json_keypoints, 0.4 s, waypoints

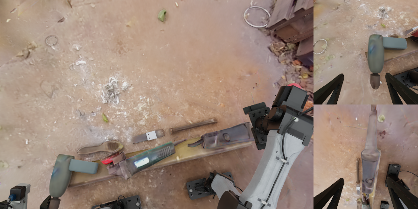R 172 -353 255, 14 -15 -98, -99 -5 -14, 92. L 115 415 224, 63 -11 -76, -31 -94 -12, 91. Camera 99 10 949, 31 -7 -95, -23 -97 0
{"right": {"points": [154.7, -335.3, 372.2, 226.9, -350.4, 262.4, 116.5, -355.8, 247.2]}, "left": {"points": [38.4, 428.7, 315.8, 97.4, 362.7, 217.5, 131.7, 468.0, 230.6]}}

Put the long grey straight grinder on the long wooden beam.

{"right": {"points": [149.6, -328.6, 384.4, 226.2, -347.4, 277.9, 115.8, -353.3, 258.7]}, "left": {"points": [38.6, 428.6, 315.9, 97.5, 362.4, 217.5, 131.9, 468.3, 230.7]}}
